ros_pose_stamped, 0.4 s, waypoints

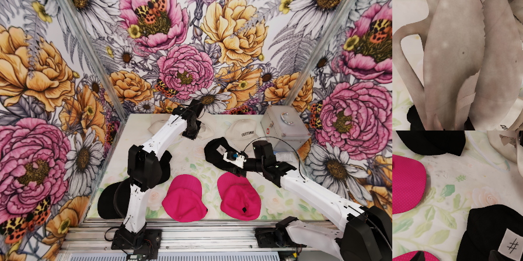R 276 -91 154, 35 75 -55, 93 -26 24, 57. L 453 61 161, 37 -14 -92, 83 -40 39, 15. Camera -60 58 795, 64 -1 -76, -1 -100 0
right_pose: {position: {x: 0.2764, y: -0.0913, z: 0.1542}, orientation: {x: -0.666, y: -0.577, z: -0.433, w: 0.192}}
right_gripper: {position: 0.0573}
left_pose: {position: {x: 0.4532, y: 0.0612, z: 0.1607}, orientation: {x: 0.828, y: 0.522, z: 0.123, w: 0.160}}
left_gripper: {position: 0.0146}

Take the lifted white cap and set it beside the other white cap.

right_pose: {position: {x: 0.3077, y: -0.0898, z: 0.1483}, orientation: {x: -0.903, y: -0.240, z: -0.241, w: 0.261}}
right_gripper: {position: 0.0606}
left_pose: {position: {x: 0.5303, y: 0.0536, z: 0.0887}, orientation: {x: 0.703, y: 0.676, z: 0.163, w: 0.154}}
left_gripper: {position: 0.0000}
